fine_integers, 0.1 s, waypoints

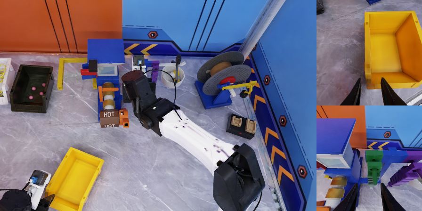R 480 -55 197, 87 5 -50, 6 -100 0, 41. L 151 216 78, 58 -28 -76, -44 -90 0, 37. Camera 6 2 847, 50 -16 -85, -9 -99 14
47955,-5494,19735,-26915,-849,-15625,4144,15064,21648,7756,27399,-6297,10042,3678

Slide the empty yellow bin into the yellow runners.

46803,-6064,20274,-26930,-522,-15616,4232,15869,21666,7544,27340,-6022,10392,3594
